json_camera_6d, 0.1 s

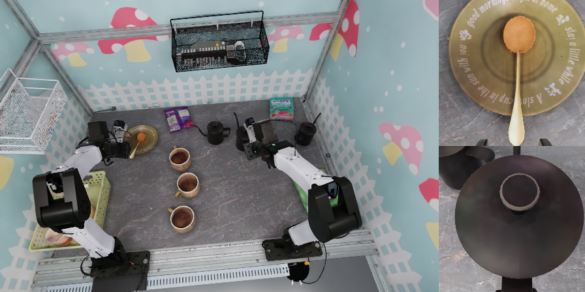R 128 1 949, -20 -7 98, 93 -34 16, 17. L -400 10 1007, 9 -3 100, 99 13 -9, 35. Camera 933, -2 -55 -84
{"right": {"position": [0.128, 0.001, 0.949], "rotation": [-0.320, -0.938, -0.130, 0.926, -0.339, 0.165], "gripper": 0.017}, "left": {"position": [-0.400, 0.010, 1.007], "rotation": [0.124, -0.992, -0.038, 0.988, 0.127, -0.089], "gripper": 0.035}}

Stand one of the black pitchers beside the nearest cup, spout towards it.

{"right": {"position": [0.112, 0.044, 0.922], "rotation": [-0.502, -0.844, -0.192, 0.776, -0.537, 0.330], "gripper": 0.000}, "left": {"position": [-0.400, 0.010, 1.007], "rotation": [0.124, -0.992, -0.038, 0.988, 0.127, -0.089], "gripper": 0.036}}
